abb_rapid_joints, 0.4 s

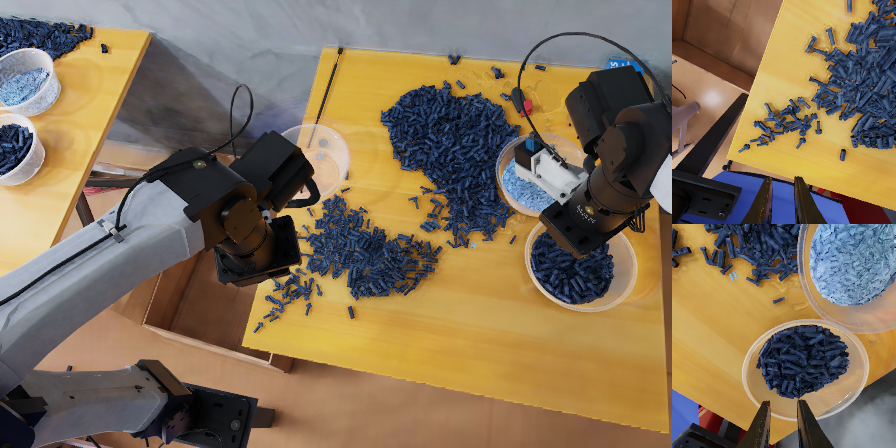R joints 20 102 86 -73 0 -26, 313 -187 125, 3 1 -100, 72 -70 1, 21. L joints -28 82 62 -69 0 -53, 208 189 106, 0 -1 -100, 42 -91 1, 17. Camera 49 -3 720, 36 18 -92, 20 -97 -11
T_ROB_R: MoveAbsJ [19.7,101.9,86.3,-73.1,0.1,-25.8], vmax, fine, tool0;
T_ROB_R: g_MoveTo 20.9;
T_ROB_L: MoveAbsJ [-28.2,81.9,61.5,-69.1,0.2,-52.9], vmax, fine, tool0;
T_ROB_L: g_MoveTo 17.0;

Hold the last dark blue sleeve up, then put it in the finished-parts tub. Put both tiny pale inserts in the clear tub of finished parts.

T_ROB_R: MoveAbsJ [27.9,111.9,96.2,-74.5,-0.1,-22.9], vmax, fine, tool0;
T_ROB_R: g_MoveTo 20.6;
T_ROB_L: MoveAbsJ [-40.3,88.1,64.9,-66.0,0.0,-67.7], vmax, fine, tool0;
T_ROB_L: g_MoveTo 17.3;
